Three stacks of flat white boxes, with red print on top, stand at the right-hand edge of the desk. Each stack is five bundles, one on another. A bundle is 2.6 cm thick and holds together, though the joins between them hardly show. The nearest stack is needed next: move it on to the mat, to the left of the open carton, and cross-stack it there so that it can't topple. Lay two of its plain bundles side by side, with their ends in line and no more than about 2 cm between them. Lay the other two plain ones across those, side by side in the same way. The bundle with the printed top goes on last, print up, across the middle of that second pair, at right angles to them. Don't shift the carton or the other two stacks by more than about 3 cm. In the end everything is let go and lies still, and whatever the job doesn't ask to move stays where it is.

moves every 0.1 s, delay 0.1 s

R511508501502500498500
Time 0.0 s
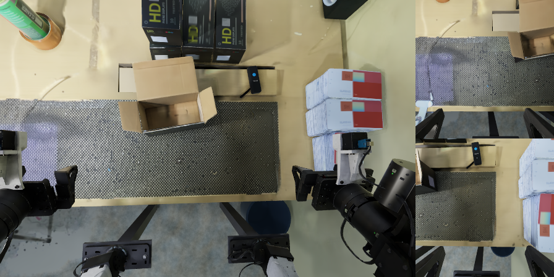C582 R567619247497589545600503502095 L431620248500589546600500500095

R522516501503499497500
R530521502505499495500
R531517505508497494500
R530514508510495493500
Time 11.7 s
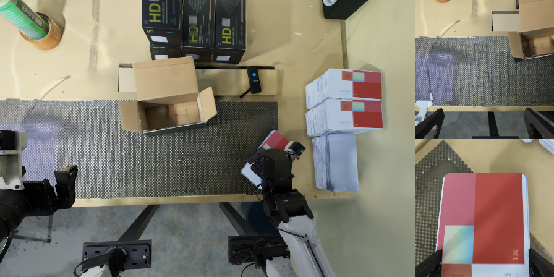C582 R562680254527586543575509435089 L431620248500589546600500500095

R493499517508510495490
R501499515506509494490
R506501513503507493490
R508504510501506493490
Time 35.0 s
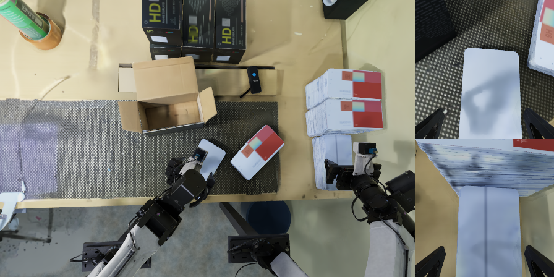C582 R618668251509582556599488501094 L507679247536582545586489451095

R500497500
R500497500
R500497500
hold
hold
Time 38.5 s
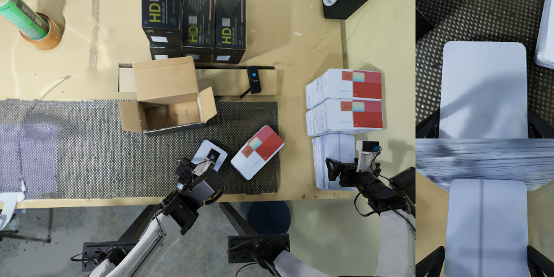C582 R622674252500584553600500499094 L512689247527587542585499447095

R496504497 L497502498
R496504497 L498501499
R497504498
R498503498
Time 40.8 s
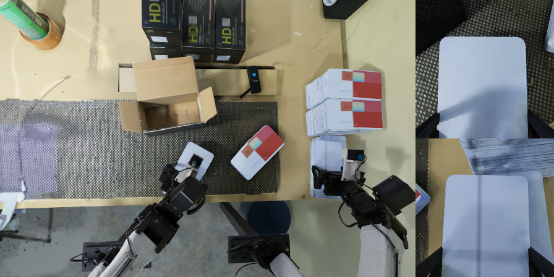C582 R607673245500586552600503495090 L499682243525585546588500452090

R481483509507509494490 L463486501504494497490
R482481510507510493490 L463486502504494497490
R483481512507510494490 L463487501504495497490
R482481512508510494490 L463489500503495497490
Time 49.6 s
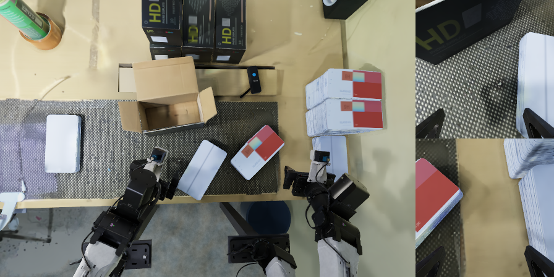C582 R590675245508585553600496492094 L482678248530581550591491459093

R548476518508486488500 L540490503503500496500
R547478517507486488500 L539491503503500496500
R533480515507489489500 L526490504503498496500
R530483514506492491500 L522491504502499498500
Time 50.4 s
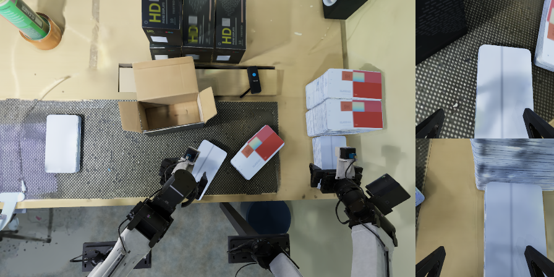C582 R610674248505583556599491504094 L504680247537581545587488451093

R520488509503500495500 L510494503
R521489509503501495500 L511495502502500500500
R520489507503501496500 L510495501502500500500
R519489508503501495500 L509495502502500500500
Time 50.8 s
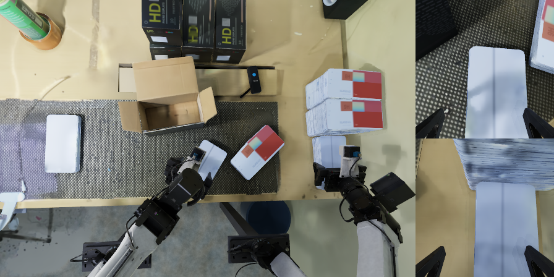C582 R613675249505583555600491504094 L507681247537582543586488450093

R520488508503501495500 L509494503502500500500
R520489508503501495500 L509494503501500501500
R519488508503501495500 L507493503
R516487507503501495500 L504493502
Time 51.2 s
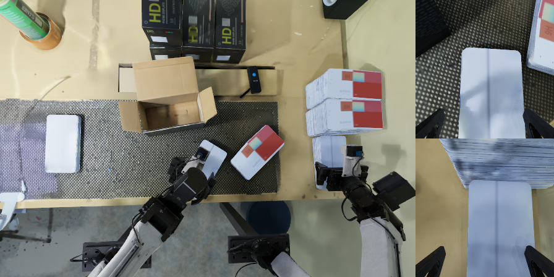C582 R615676249505584554600492503094 L509681248538582543585488449093

R513486508503500495500 L501494500
R512486507503500495500 L499495499
R512486507503500495500 L499495499
R511487506503500495500 L499495500
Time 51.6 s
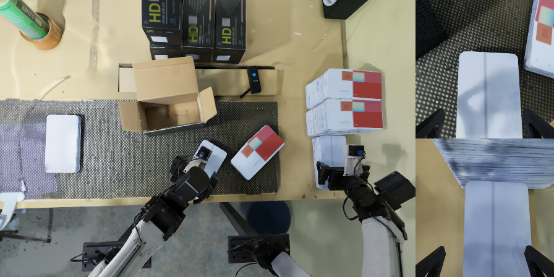C582 R616676249506584555600491502094 L510681248538582543585488448093

R509489505503500496500 L499495500
R506493503502500497500 L498495500
R504495503501500497500 L498496500
R504496503 L498496500
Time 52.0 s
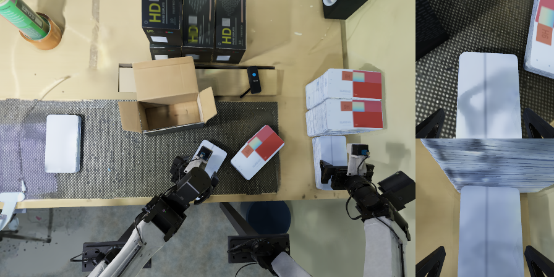C582 R618674250508583556599489502094 L510681248537582543585489449093

R503497502 L499496500
R502498501 L500495500
L501496500
L501497500
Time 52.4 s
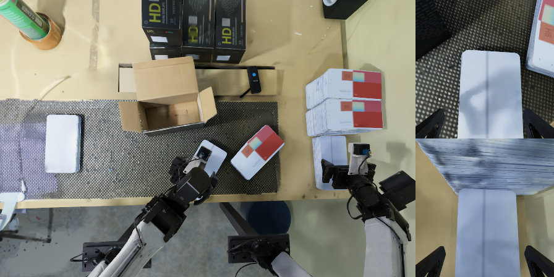C582 R618673251509582557599488502094 L509680248536583543586489449093

L501498500
hold
hold
R499510499498500503500 L501510499498501502500
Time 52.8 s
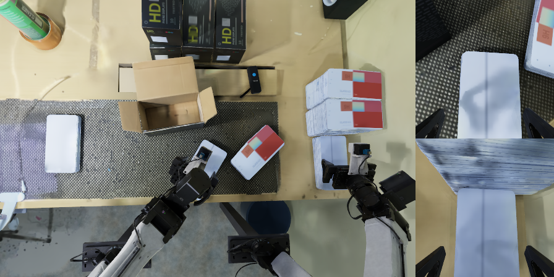C582 R619673251509582557599488502094 L509680248536582544586489449093

R499518498497500505500 L502519498496501503500
R499521498496500506500 L502522497496501504500
R498522499496500506500 L502524497495501505500
R499519499497500505500 L502521498496501504500
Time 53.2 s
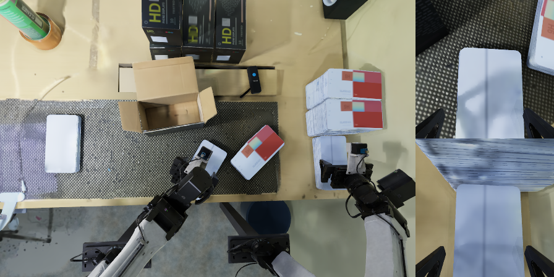C582 R619677251507584554600490502094 L510683247535584542585490449093

R499513500498500504500 L501515500497500503500
R499509500499500503500 L500512500
R499506500 L500509500
R499505500 L500509500
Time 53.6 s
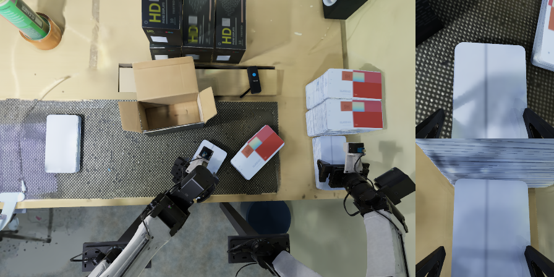C582 R619679251505585553600493502094 L510685247533585540585490449093

R503505499499501502500 L503509497498502501500
R506506499 L506510495498502502500
R508506499 L508508494499503501500
R506508498499502503500 L507508496499503501500
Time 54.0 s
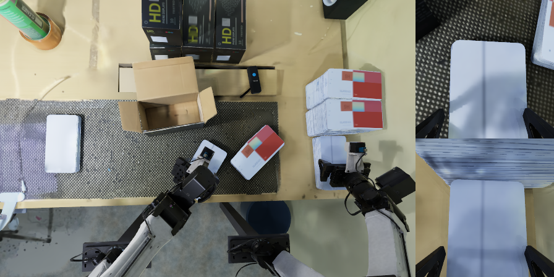C582 R620680251506585553600492501094 L511686246533586539585491448093

R503511498498501503500 L504510498498502502500
R501512498498501504500 L504513499498501502500
R501510498498501503500 L503511499
R501507498 L502508498
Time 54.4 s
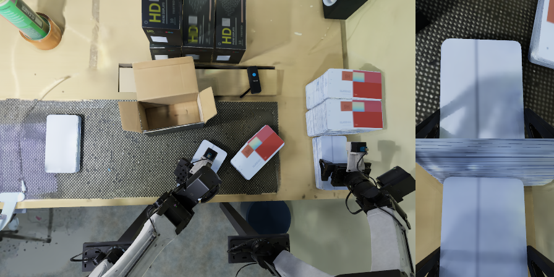C582 R621682251505585552600494501094 L512688246532587537584491447094

R500504498500500506500 L501505499502500505500
R499502498500499510500 L500503499506499509500
R498503498500498509500 L500503500505499508500
R494503498500498507500 L497504500503499506500
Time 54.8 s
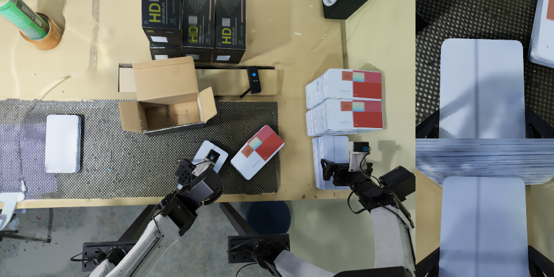C582 R623681251503585552600497500094 L513688245529587540584496446094

R490505498500498506500 L495506502500498504500
R489505498500498506500 L495507500499499503500
R490505498499499506500 L495508500499499503500
R490505498499499506500 L495508499499499503500
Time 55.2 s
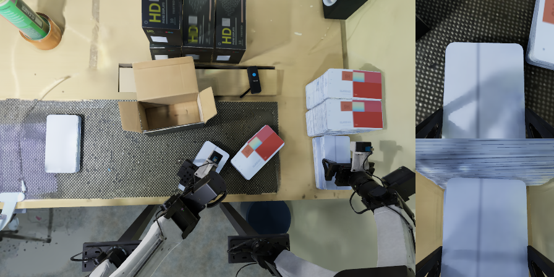C582 R624681251501585552600498501094 L514687245528586542584499446094

R491505498499499505500 L495507499
R492506498499499505500 L496505499
R493505498499499504500 L497503499
R494505498499500503500 L498503499
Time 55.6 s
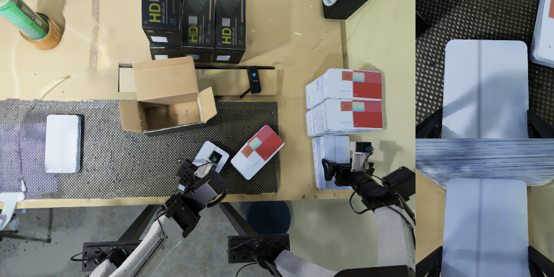C582 R623681251499585553600500502094 L513688245526587542585500447094

R496502498 L498503499
L498503499
L498502499
L499501499
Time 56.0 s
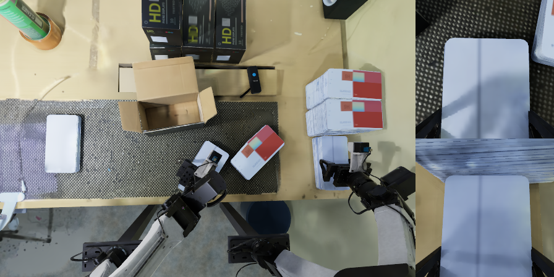C582 R622682251497586552600503502094 L513689245526587542585501447094

L499501499
hold
L499501499
hold
R502498500
R502498500 L498501499
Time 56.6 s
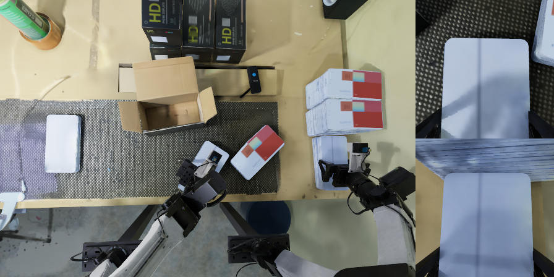C582 R621683250496586551600503502094 L513689245525587542585501447094

R502498500
R502498500
R502498500
R502498500
R502498500
R502498501
R502498501
R502498501
R502499501
R501499501501499499460 L501499500500500499460
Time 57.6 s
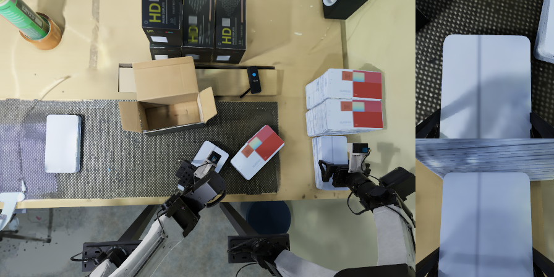C582 R621683250497586551600503501094 L512690245525588541585501447094

R501499501501499499460 L501499500500500499460
R501499501501499500460 L501499500500500499460
R501499501501499500460 L502499500500500499460
R500499502501499500460 L501499500500500499460
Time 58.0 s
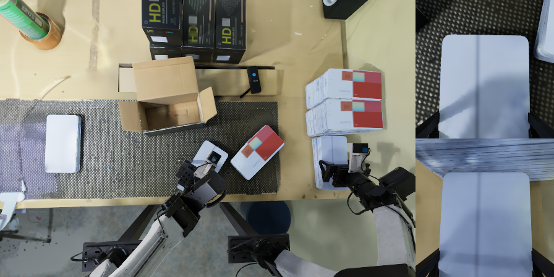C582 R621683250497586551600503501092 L512690245525588541585501447090

R500499502 L501499500
R501499502 L501499500
R500485498503500496490 L500485500503500496490
R499472494505501493490 L499470500506500492490
R487468493506504493490 L488467499506498492490
R477470495505505494490 L482464501507496492490
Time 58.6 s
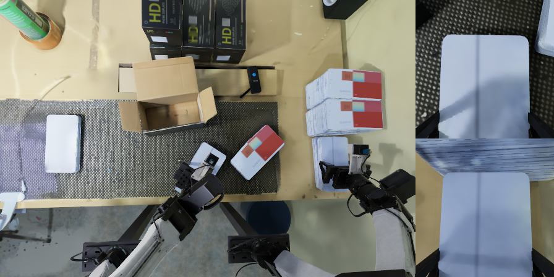C582 R620679249499585553600500501092 L510688243525587542585501447090

R468483498503507498490 L473471502506493494490
R463493502502508501490 L466480501505492496490
R463498503501509502490 L463486500504492498490
R465497503501510502490 L462487501504492499490
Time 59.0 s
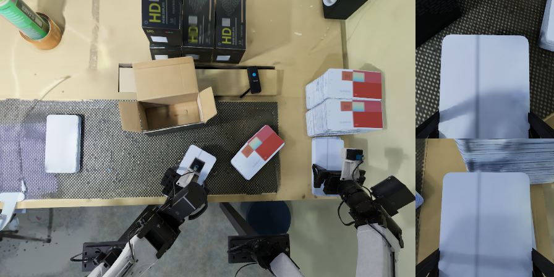C582 R608674247503583555600498498092 L500682240526585546588499452090

R467494504502511501490 L463485503504492499490
R468493505503511500490 L463485504505493499490
R468494504502511500490 L462485504505493499490
R469495504502512501490 L462487504505494499490
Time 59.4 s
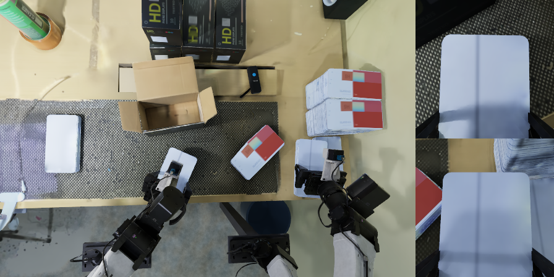C582 R594674246503584554600500493092 L486681238521584549592499461090

R470496504502513501490 L462488504504494500490
R469497503502514502490 L463488504504495500490
R469497503502515502490 L464488505504496500490
R469497503502515502490 L464488505504496500490
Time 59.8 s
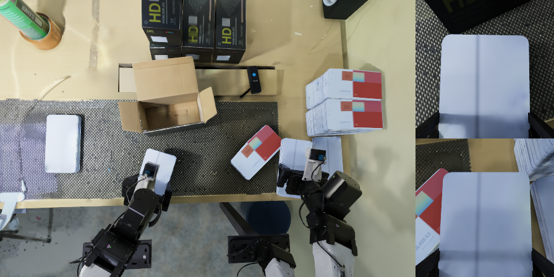C582 R580673246505584554599502488092 L471679238515584553596500472090

R470497502501516502490 L465489505503497500490
R470498501501516502490 L465489506503498500490
R470498500501517501490 L465489507504498500490
R471498500501517501490 L466490508504498501490
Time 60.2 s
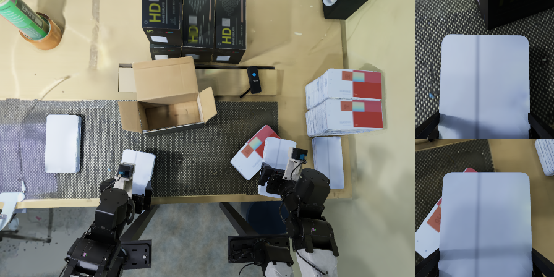C582 R564672247505584554598506482092 L455678238508584554599501484090

R472498500502517501490 L467490511505498501490
R474497502502518500490 L467489514505498501490
R473496504503518500490 L468489520505498501490
R472495506503518500490 L469490526506499501490
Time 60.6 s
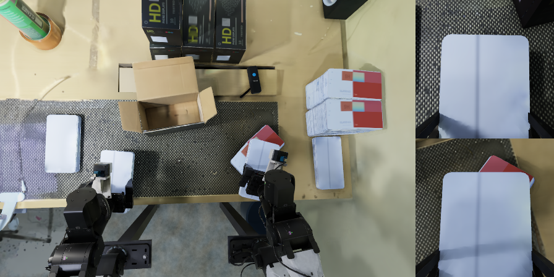C582 R552674245506586551597507477092 L443679238502585553600502494090

R472491510505519500490 L475488538508500501490
R472489512506520501490 L478482551511500501490
R471491511507519501490 L482479562514500502490
R471493510507518500490 L482478566515498503490
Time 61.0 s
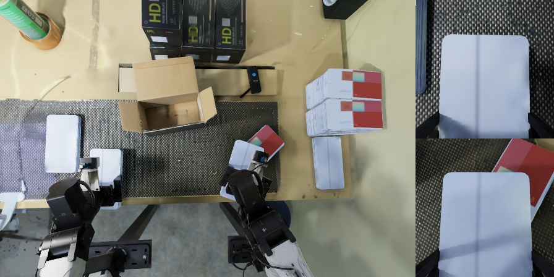C582 R538675244509587549595509468092 L435684241500588547600501499090

R471496509506517499490 L482480566515499503490
R470498510506516499490 L480482565514499502490
R470501511507516499490 L480489560511500502490
R471503510507515499490 L482496554509500501490
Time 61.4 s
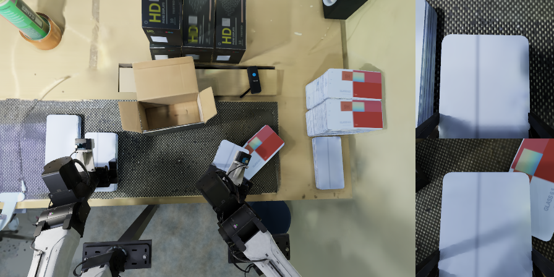C582 R525676244511587548591510460092 L430686254498587549600501502090

R470504510507513499490 L489492542509502501490
R469503510507511498490 L493487531509502501490
R472504510506509496490 L496481525510503501490
R478506509506507495490 L496481523509502501490
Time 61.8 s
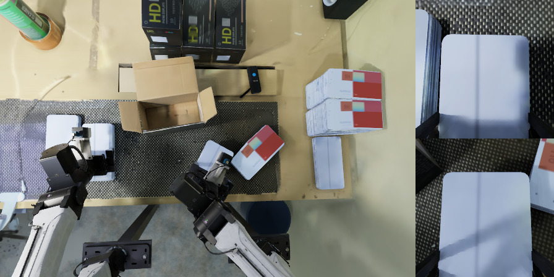C582 R513680244512587547588512454092 L427689260498588548600501503090

R489504508505506494490 L496482522509502501490
R499507507504505492490 L496487522507502501490
R504507508503505491490 L497495519505502501490
R506509508503504490490 L499503512501502500490
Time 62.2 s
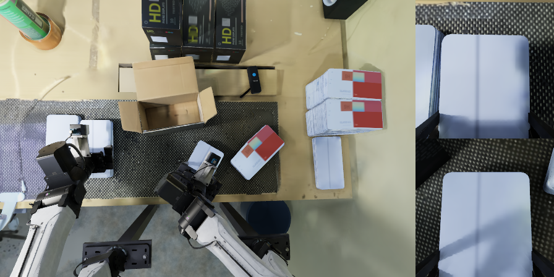C582 R507684244515588545587510452092 L426687263497586551600502502090

R506505507503503491490 L500505506
R506503507504502491490 L500504505
R505502507504502492490 L500502505500501500490
R506505506503502491490 L500505504499501499490
